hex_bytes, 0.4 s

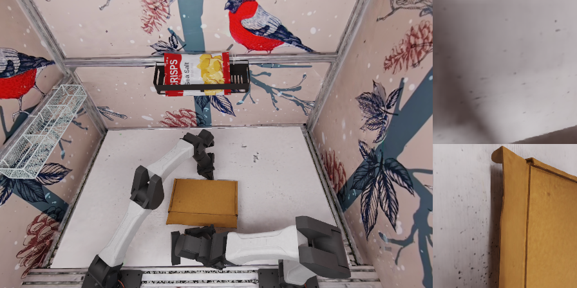R -50 804 282, -34 70 63, 1 -67 74, 0. L -34 867 520, 37 93 0, 93 -37 -2, 0. Camera 887, -1 76 65, 100 2 0

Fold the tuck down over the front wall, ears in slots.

7E584D9537A5836874FFF8038037FD800800800FFF
